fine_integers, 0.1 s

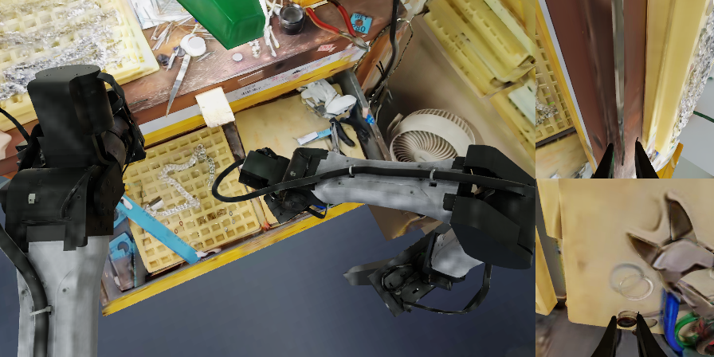R 274 -135 25, 9 -4 -100, 2 -100 4, 17. L 493 54 287, 73 -20 -65, 64 -14 76, 17. Camera 158 6 756, 25 -17 -95, -54 -84 1
27445,-13537,2501,30980,352,1343,1671,49336,5445,28705,18570,14676,6456,1671

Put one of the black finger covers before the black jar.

27540,-13333,5244,31400,309,2200,360,47290,5963,31112,18329,14533,6520,1728
